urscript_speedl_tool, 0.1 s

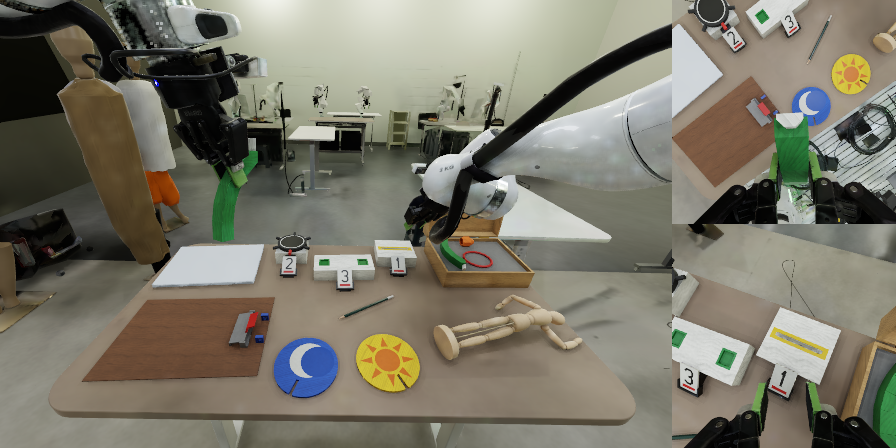R 239 377 718, -28 82 49, 91 7 40, 38. L -164 136 415, 21 96 16, 85 -10 -52, 25. Camera 555, 1 46 89, 100 -1 0

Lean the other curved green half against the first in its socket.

speedl(in_tool([-0.097, 0.244, 0.057, -0.51, 0.04, 0.54]), a=5) # right
rq_move(137) # right
speedl(in_tool([-0.081, -0.012, -0.086, 0.21, -0.21, 0.15]), a=5) # left
rq_move(255) # left
